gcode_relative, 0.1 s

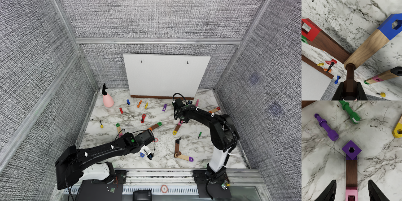R 397 -199 64, 44 -29 -85, -55 -83 0, 50. L 190 126 103, 51 -3 -86, -58 72 -37, 20. Camera -124 59 886, 64 0 -77, 0 -100 0

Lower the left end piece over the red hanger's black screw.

T1 G91 G1 X0.0 Y0.0 Z0.0 A0.0 B0.0 C0.0 S50.3
T2 G91 G1 X0.3 Y0.0 Z0.0 A0.0 B0.0 C0.0 S0.0
